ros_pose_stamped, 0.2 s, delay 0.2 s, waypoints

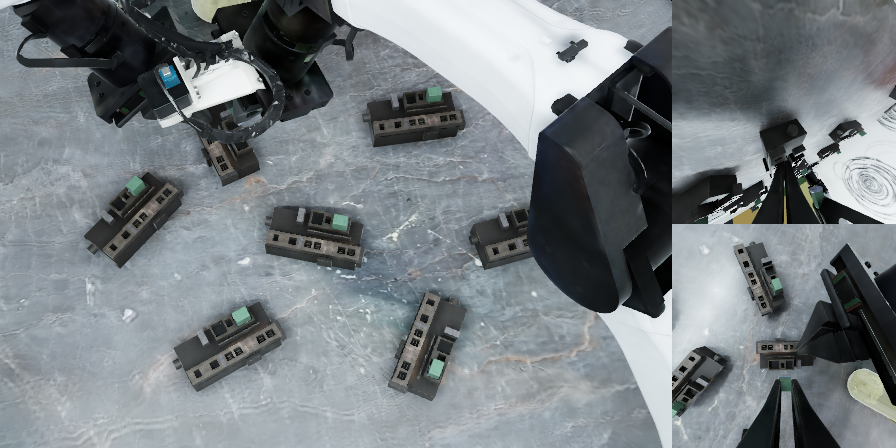R 359 77 82, -4 41 -91, 87 47 18, 13. L 377 124 41, -12 -55 -83, 48 -76 43, 0. Camera -5 -1 701, 37 -1 -93, 0 -100 1
right_pose: {position: {x: 0.3587, y: 0.0774, z: 0.0822}, orientation: {x: -0.486, y: -0.849, z: -0.172, w: 0.120}}
right_gripper: {position: 0.0129}
left_pose: {position: {x: 0.3769, y: 0.1243, z: 0.0407}, orientation: {x: 0.930, y: 0.225, z: -0.126, w: 0.263}}
left_gripper: {position: 0.0000}

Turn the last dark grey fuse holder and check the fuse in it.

right_pose: {position: {x: 0.3537, y: 0.0770, z: 0.0637}, orientation: {x: -0.484, y: -0.850, z: -0.168, w: 0.122}}
right_gripper: {position: 0.0051}
left_pose: {position: {x: 0.3653, y: 0.1343, z: 0.0149}, orientation: {x: 0.937, y: 0.232, z: -0.141, w: 0.221}}
